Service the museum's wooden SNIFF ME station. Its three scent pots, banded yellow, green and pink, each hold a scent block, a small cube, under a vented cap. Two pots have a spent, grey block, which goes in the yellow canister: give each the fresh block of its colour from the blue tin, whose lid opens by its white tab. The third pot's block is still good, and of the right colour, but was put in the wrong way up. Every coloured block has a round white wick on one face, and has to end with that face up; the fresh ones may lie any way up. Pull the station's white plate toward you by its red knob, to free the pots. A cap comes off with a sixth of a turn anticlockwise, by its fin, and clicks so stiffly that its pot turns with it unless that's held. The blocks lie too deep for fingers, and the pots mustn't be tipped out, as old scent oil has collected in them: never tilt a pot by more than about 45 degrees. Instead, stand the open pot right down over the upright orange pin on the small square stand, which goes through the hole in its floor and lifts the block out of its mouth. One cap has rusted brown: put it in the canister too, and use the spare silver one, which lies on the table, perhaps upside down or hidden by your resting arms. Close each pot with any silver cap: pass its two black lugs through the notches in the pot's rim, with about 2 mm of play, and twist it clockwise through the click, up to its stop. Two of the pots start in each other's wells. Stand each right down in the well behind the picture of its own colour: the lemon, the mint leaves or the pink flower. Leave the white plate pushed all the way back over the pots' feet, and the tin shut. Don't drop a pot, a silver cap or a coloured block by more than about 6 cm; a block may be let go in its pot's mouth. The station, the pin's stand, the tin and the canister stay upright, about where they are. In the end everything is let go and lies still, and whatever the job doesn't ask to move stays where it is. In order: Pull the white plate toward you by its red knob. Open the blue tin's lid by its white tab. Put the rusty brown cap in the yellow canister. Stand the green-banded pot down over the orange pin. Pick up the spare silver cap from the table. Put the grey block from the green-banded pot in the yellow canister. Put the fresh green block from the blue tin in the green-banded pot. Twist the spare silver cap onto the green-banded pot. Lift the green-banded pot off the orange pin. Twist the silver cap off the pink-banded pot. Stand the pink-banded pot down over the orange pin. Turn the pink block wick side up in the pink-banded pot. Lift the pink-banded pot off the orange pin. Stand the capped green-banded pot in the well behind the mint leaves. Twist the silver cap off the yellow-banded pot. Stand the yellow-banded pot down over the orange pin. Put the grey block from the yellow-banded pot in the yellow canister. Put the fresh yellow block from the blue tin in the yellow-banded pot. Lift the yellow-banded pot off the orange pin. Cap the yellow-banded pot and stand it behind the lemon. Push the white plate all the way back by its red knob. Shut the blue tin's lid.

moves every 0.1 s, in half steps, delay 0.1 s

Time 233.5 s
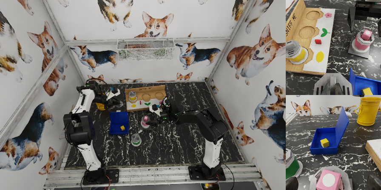C551 R501698359403524494495502600090 L458677376578559520524501403008

R496520493509486510500
R495522497509490510500
R495528497508492506500
R494530496506494506500
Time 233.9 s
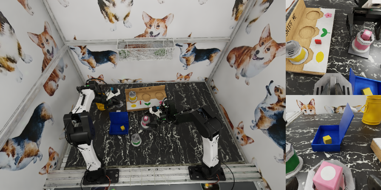C551 R500703359403523491492502600090 L458677376578559520524501403008

R494518494506494504500
R496506493506494504500
R498498494506494504500
R499496496506494504500
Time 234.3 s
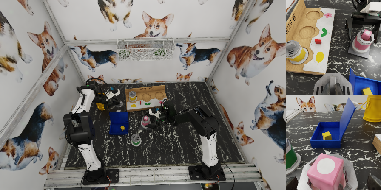C551 R500706359403523491491502600090 L458677376578559520524501403008

R499496496506494504500
R499496496506494504500
R499496496506494504500
R499496496506494504500
R499496496506496504500
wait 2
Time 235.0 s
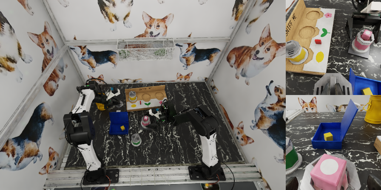C551 R499706358403521489489500599090 L458677376578559520524501403008

hold
hold
hold
hold
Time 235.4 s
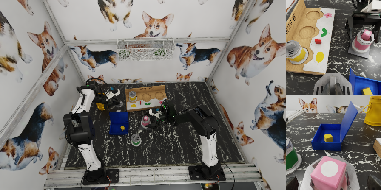C551 R499705358403521489489499599090 L458677376578559520524501403008

R502504499
R502504499498500501460
R502502499498500501460
R502502499497500499470
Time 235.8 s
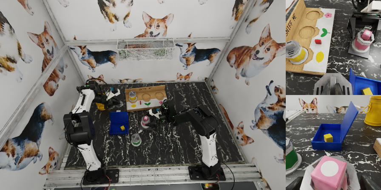C551 R499705358403520489488498599063 L458677376578559520524501403008

R502502499497502499489
R502502499497502499489
R502502499497502499489
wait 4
R500494500497502497490
